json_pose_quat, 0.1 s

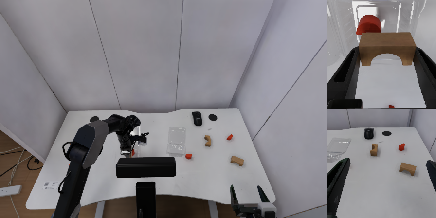R 130 -335 241, 100 -2 -9, -2 -100 -2, 92. L 367 149 75, -1 0 -100, -100 -8 1, 59. Camera -46 -36 891, 66 0 -75, 0 -100 0
{"right": {"position": [0.130, -0.335, 0.241], "rotation": [0.001, 0.736, -0.013, 0.676], "gripper": 0.092}, "left": {"position": [0.367, 0.149, 0.075], "rotation": [0.003, 0.735, -0.678, -0.005], "gripper": 0.059}}

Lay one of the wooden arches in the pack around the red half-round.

{"left": {"position": [0.387, 0.128, 0.070], "rotation": [0.008, 0.737, -0.676, -0.006], "gripper": 0.053}}
